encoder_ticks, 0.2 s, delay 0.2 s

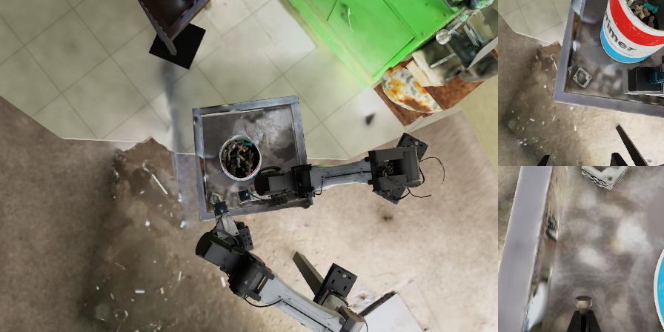R joints 36 110 62 -11 -9 -5, 345 53 14, 32 42 -85, 70 -71 -9, 6. L joints -3 95 93 -64 13 40, 383 172 213, 38 -24 -89, -69 -71 -11, 44. Camera 377 57 1426, 3 -5 -100, -87 -49 0
2458,3303,2758,1922,1950,1990,6,2012,3130,3108,1315,2192,2500,44

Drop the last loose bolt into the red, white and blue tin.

2466,3174,2877,1630,1980,2011,0,2012,3130,3108,1315,2192,2500,45
